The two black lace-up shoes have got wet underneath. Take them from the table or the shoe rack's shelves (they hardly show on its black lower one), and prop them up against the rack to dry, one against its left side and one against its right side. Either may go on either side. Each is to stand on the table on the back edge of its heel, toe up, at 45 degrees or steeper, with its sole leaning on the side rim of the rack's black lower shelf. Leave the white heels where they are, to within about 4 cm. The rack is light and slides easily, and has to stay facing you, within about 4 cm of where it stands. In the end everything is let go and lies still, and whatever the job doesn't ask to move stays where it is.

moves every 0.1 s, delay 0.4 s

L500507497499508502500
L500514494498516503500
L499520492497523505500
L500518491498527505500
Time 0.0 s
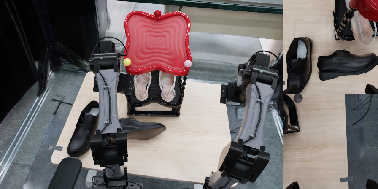C548 R587675400502590544599505485092 L477671415505589545600499491092

L501516492500529504500
L502516493501529504500
L502517493500528503500
L502517495500527503500
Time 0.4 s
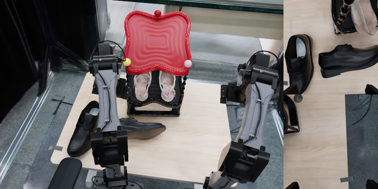C548 R587675400502590544599505485092 L476677413507592539598501480092

L501517496500526502500
L501520496499525502500
L501522497499525501500
L502523499498525501500
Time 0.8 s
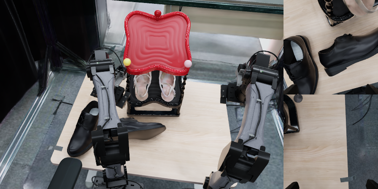C548 R587675400502590544599505485092 L475684411512594532590504457092

L501524500497525501500
L502525501497525501500
L501526500496525501500
L501526499496524500500
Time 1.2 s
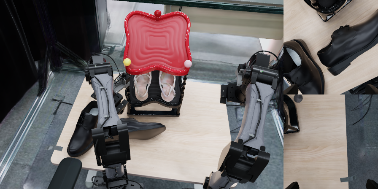C548 R587675400502590544599505485092 L475690409514595527578506438092

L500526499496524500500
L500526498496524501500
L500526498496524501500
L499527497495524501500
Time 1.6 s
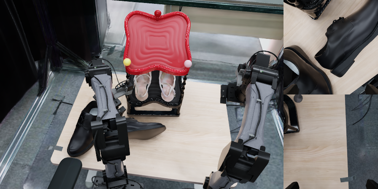C548 R587675400502590544599505485092 L474698409517597519562505422092

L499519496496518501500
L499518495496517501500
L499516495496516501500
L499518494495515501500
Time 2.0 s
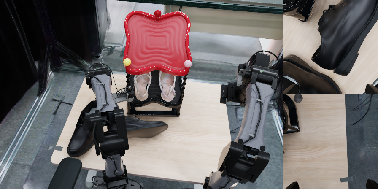C548 R587675400502590544599505485092 L474706410518598512544503410092

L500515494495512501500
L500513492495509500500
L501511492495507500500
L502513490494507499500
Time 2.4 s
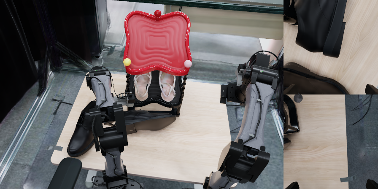C548 R587675400502590544599505485092 L474711411518598508529502404092

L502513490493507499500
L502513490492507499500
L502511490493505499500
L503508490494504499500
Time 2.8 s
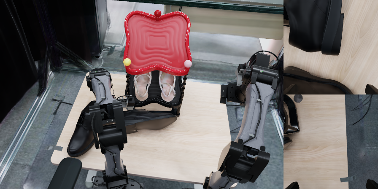C548 R587675400502590544599505485092 L473714410518598505522501403092

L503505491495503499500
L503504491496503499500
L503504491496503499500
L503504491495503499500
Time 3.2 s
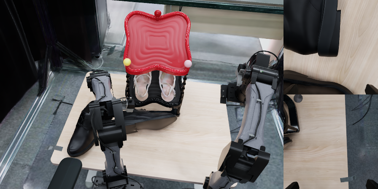C548 R587675400502590544599505485092 L473717410518598501519498402092

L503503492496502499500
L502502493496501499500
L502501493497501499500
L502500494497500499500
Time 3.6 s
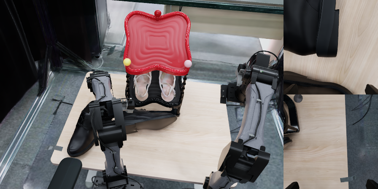C548 R587675400502590544599505485092 L473717410518598501518497402092

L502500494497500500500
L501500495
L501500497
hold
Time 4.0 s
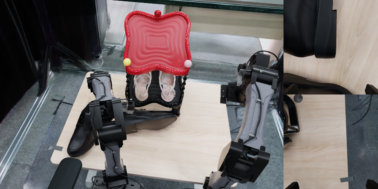C548 R587675400502590544599505485092 L474718409518598500516497401092

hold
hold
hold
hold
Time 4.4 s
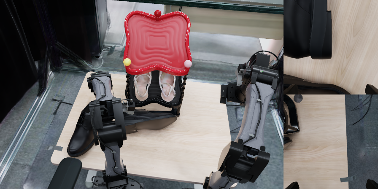C548 R587675400502590544599505485092 L474718408519598497515494401092

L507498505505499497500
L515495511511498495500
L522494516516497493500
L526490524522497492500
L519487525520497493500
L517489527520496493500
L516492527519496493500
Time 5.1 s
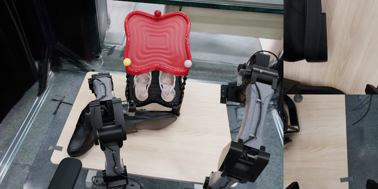C548 R587675400502590544599505485092 L476720407520598496515493401092

L517493526519497493500
L514489525517497493500
L512488525517497494500
L511489524517498494500
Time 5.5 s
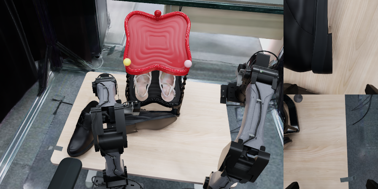C548 R587675400502590544599505485092 L481719409523597507516503401092

L512490522516498494500
L512489523517498494500
L513488524517498494500
L511487523516498494500
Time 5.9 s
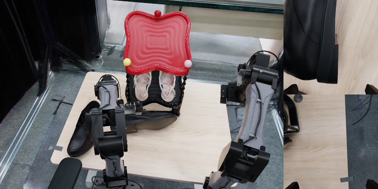C548 R587675400502590544599505485092 L484720411526596514518509402092

L509485522514499495500
L506485520513499495500
L506485518512499496500
L505486517511499496500
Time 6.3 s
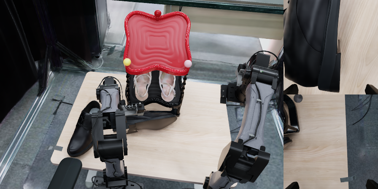C548 R587675400502590544599505485092 L487721412528594519519514403092

L505486516511499496500
L504488514509500497500
L503492511507500498500
L501496507504500499500
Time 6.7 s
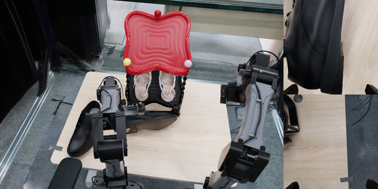C548 R587675400502590544599505485092 L487721413529593522520516403092

L500498504
hold
hold
hold
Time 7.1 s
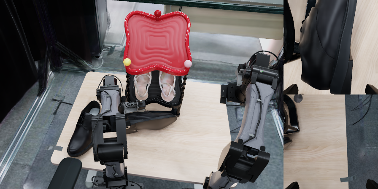C548 R587675400502590544599505485092 L488718416531590529521523405092

hold
L501504501498501500500
L502507503497501500500
L503510505496502500500
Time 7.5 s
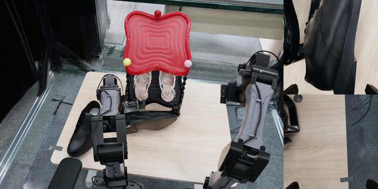C548 R587675400502590544599505485092 L488717417532590531521525405092

L503513507495502501500
L503514509495502501500
L503512511496502501500
L502510512497502501500
L502509513497502501500
L502509512497502502500
L502510511497502502500
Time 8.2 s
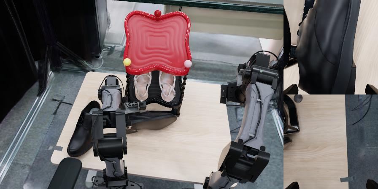C548 R587675400502590544599505485092 L490722417533591525519520404092

L501507508498502502500
L502508506497502501500
L503511505496502501500
L503513505496502502500
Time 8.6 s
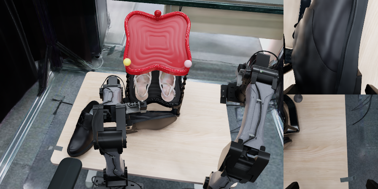C548 R587675400502590544599505485092 L491725419533592522518517403092

L504515504496502502500
L502514503496502502500
L500513502496501502500
L499512501496501502500
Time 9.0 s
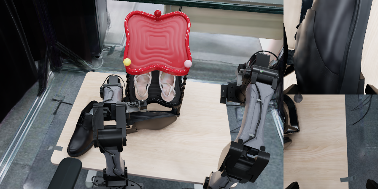C548 R587675400502590544599505485092 L491725421533592521517516403092

L499509500496501502500
L499507500497500502500
L499507500497500502500
L498507500497500502500
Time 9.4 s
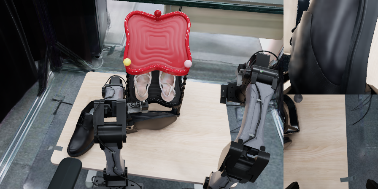C548 R587675400502590544599505485092 L492728421534592519516515402092

L498507500497500502500
L498506500497500502500
L498503500
L498501500
L498499500
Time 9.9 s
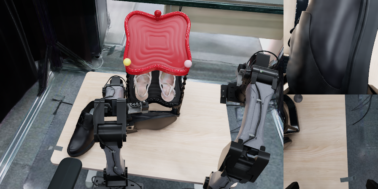C548 R587675400502590544599505485092 L493729422534592518515514402092

L498499500
L499499499
L500499498
L500499498
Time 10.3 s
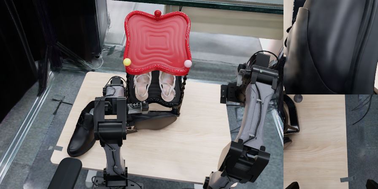C548 R587675400502590544599505485092 L493730422533593517515513402092

L500499498
hold
hold
hold
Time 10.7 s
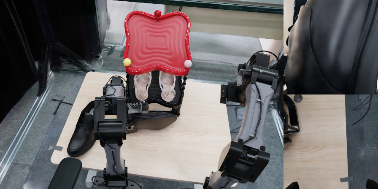C548 R587675400502590544599505485092 L492730422532593518515513402092

hold
hold
hold
L500500500500500499460
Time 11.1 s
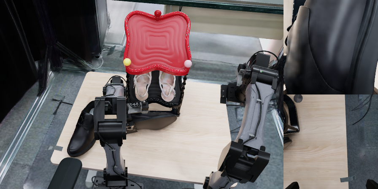C548 R587675400502590544599505485092 L492730422532593517515512402092

L500500500500500499460
L501501498500500499460
L502501498500501499460
L502501498500501499460
L501501498
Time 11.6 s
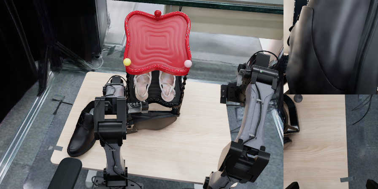C548 R587675400502590544599505485092 L492730422532593517515513402085

L501501498
L501499495
L501498491
L501495484
L501491477
L501485471
L500480469
L500467473
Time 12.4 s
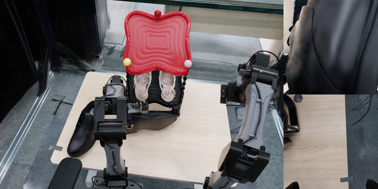C548 R587675400502590544599505485092 L492730422532593517515513402085

L500457478503501499490
L500464487504500499490
L501474496504500499490
L501482503505500499490
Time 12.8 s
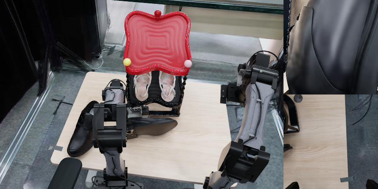C548 R587675400502590544599505485092 L492728413531594514515509402085

L500484506505500499490
L501484508506500499490
L501484509506501498490
L501485509506500498490
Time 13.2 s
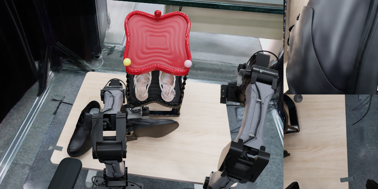C548 R587675400502590544599505485092 L492722407531594512515508401085

L501489506505501499490
L502494503503501498490
L503498501
L502499501
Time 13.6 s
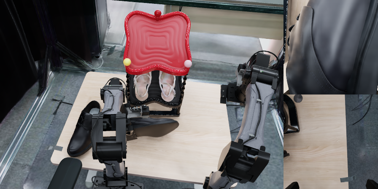C548 R587675400502590544599505485092 L492720408531594514515509402085

L502499501
L502500501
hold
hold
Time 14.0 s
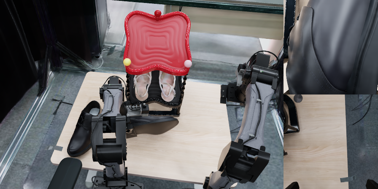C548 R587675400502590544599505485092 L492718409531594516515512402085

hold
hold
hold
L513499503505504498490
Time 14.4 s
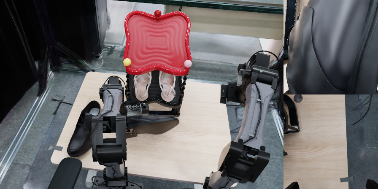C548 R587675400502590544599505485092 L492718409532593517515512402085

L526496504511509495490
L537495506516513493490
L544496507519515491490
L543499507519515491490
L541500509519515491490
L541498510520515491490
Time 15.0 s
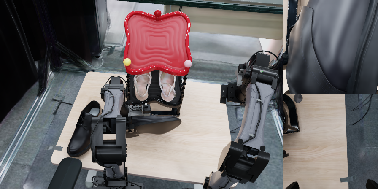C548 R587675400502590544599505485092 L496717409535592519510516402085

L541496511521514491490
L543495511523515490490
L545493512524516490490
L546492512525516489490
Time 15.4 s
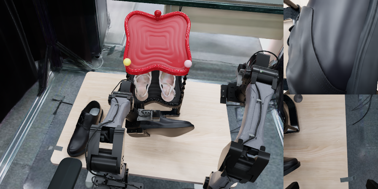C548 R587675400502590544599505485092 L508717407545586525496530405085

L548490513525516488490
L547489511526516488490
L547487511526516488490
L545486511526515488490
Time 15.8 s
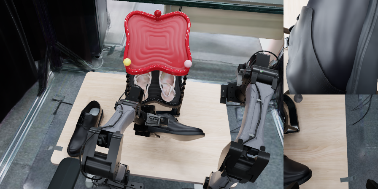C548 R587675400502590544599505485092 L520718406555578528482544412085

L544486511525514487490
L544486513525514487490
L545486513526514487490
L546485511527514486490
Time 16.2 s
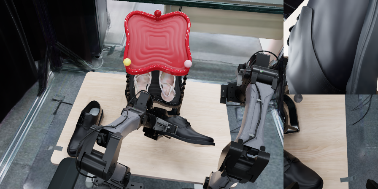C548 R587675400502590544599505485092 L533718405566569529471559425085

L547485509528514486490
L543488508525513486490
L540489507524512487490
L533493506519510489490
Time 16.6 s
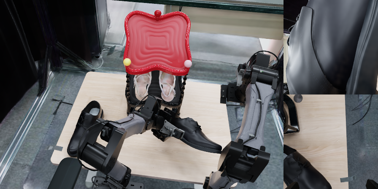C548 R587675400502590544599505485092 L544718404575560528465572440085

L528496504516508490490
L520493504513505491490
L514494505511502492490
L510496506510500492490
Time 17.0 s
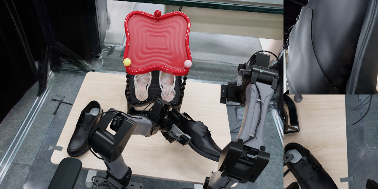C548 R587675400502590544599505485092 L555721403582552523461581456085

L509500506509499493490
L507502505508499493490
L507499505508499493490
L507498505508498493490
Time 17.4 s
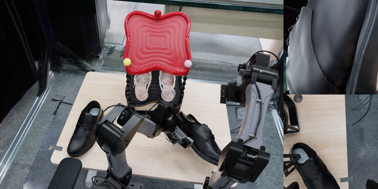C548 R587675400502590544599505485092 L559723403585549520460584463085

L505501505506498494490
L504503504506498495490
L503504503504498496490
L502504503504497497490
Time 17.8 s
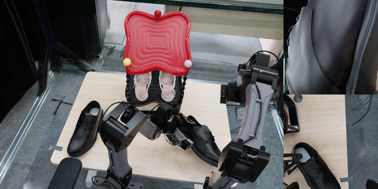C548 R587675400502590544599505485092 L559726403586547520461585465085

L501504502503497497490
L501504502503496498490
L500503502502496498490
L500504502502496498490
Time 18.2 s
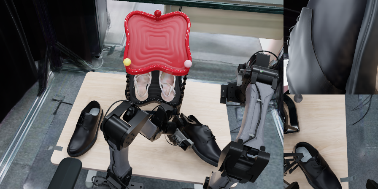C548 R587675400502590544599505485092 L560726404587545521463587468085

L500504502502496498490
L501503502502496498490
L501502503501497499490
L500502503500497500490
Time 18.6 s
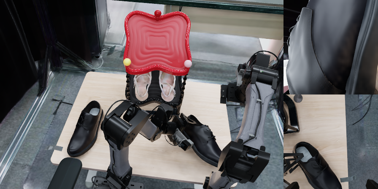C548 R587675400502590544599505485092 L560726404587544521463588469085

L499502503
L498502503
L498502502
L498502502
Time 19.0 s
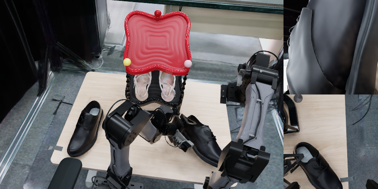C548 R587675400502590544599505485092 L561727403588542522465589471085

L498502502
R496503503500492498460 L498502502499499501514
R492507505500484495460 L498502502499499501508
R488510507499478493473 L494500500499499501506
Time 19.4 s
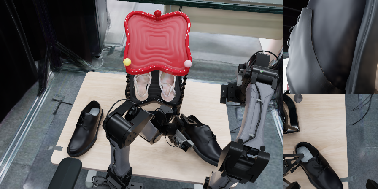C548 R587675400502590544599505485092 L561727403588541523466589470085

R485512509500474492492 L490498497
R484511509500473492500 L484492495
R485511509501473493500 L477488493
R484510509501474493500 L472484492
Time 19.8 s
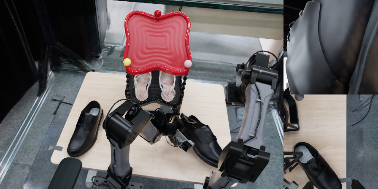C548 R587676400502590544599503489053 L561727404588541524466589469091

R484511509501474494500 L471480490503503499500
R483512509501474494500 L468482488501503501500
R483513508500475495500 L464487487498503503500
R483513508500476495500 L460495488493500506500
